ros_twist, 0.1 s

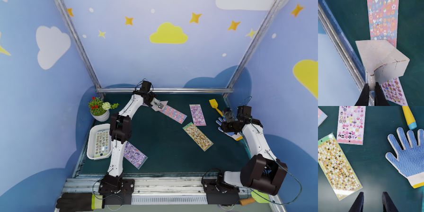R 306 -367 155, 44 4 -90, 9 -100 0, 28. L 545 81 143, 47 -44 -77, -56 53 -64, 9. Camera -123 65 893, 64 -1 -77, 0 -100 1

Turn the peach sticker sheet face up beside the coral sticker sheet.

right_twist: {linear: {x: 0.000, y: 0.000, z: 0.000}, angular: {x: 0.00, y: 0.00, z: 0.00}}
right_gripper: {position: 0.028}
left_twist: {linear: {x: 0.070, y: -0.058, z: 0.003}, angular: {x: -0.05, y: -0.07, z: 0.01}}
left_gripper: {position: 0.002}
